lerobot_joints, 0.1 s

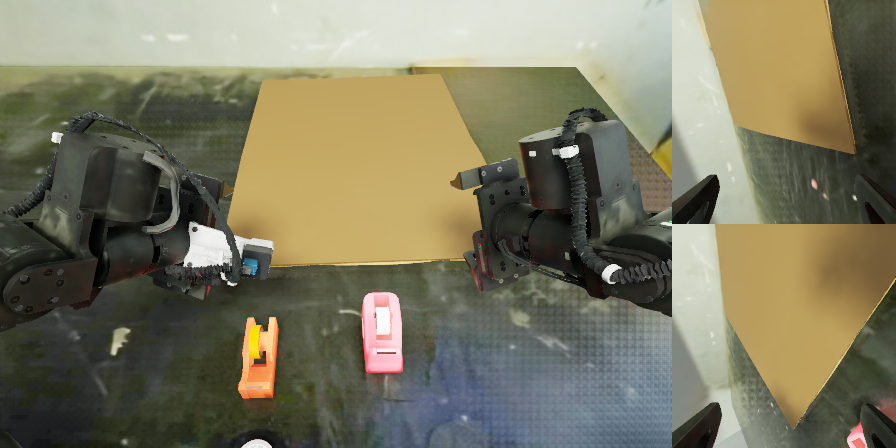R joints 29 65 38 -11 8 94, 312 -161 149, 75 27 -61, -56 -24 -79, 94. L joints -31 62 36 -11 -8 83, 296 158 146, 74 -29 -61, -57 21 -80, 94. Camera -42 -2 515, 68 2 -73, 2 -100 -1
{"right_j1.pos": 29.4, "right_j2.pos": 65.3, "right_j3.pos": 38.1, "right_j4.pos": -10.5, "right_j5.pos": 7.5, "right_j6.pos": 93.9, "right_grip.pos": 100, "left_j1.pos": -31.2, "left_j2.pos": 62.0, "left_j3.pos": 35.7, "left_j4.pos": -11.4, "left_j5.pos": -7.9, "left_j6.pos": 83.0, "left_grip.pos": 100}

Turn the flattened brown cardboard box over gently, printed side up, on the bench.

{"right_j1.pos": 29.8, "right_j2.pos": 65.4, "right_j3.pos": 37.5, "right_j4.pos": -6.3, "right_j5.pos": 9.9, "right_j6.pos": 96.8, "right_grip.pos": 100, "left_j1.pos": -31.4, "left_j2.pos": 62.0, "left_j3.pos": 35.4, "left_j4.pos": -7.4, "left_j5.pos": -5.7, "left_j6.pos": 86.6, "left_grip.pos": 100}
